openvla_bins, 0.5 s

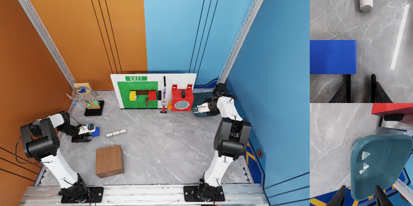R 336 42 950, -1 25 97, -16 -96 24, 45. L -433 225 952, 42 52 74, 23 73 -64, 43. Camera 888, -1 -64 -77

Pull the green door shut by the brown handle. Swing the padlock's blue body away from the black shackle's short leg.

144 123 133 119 136 131 122 128 128 128 128 128 128 98
